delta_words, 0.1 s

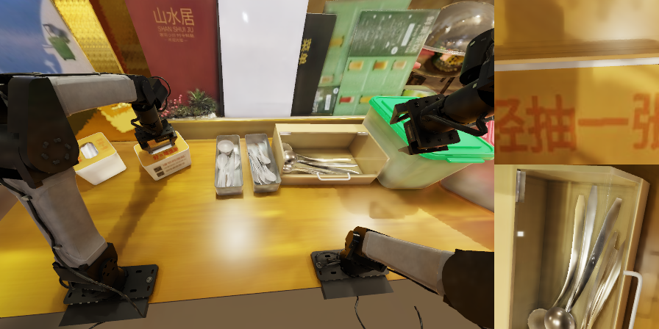R 387 257 327, 19 83 52, 15 50 -85, 70. L -305 444 464, -14 98 17, 82 2 57, 72. Camera 543, 2 76 65, 100 -3 0

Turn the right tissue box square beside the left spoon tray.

R right 0 tipaway 0 L right 41 down 3 away 19 tipnear 2 cw 15 tipright 1 open 1
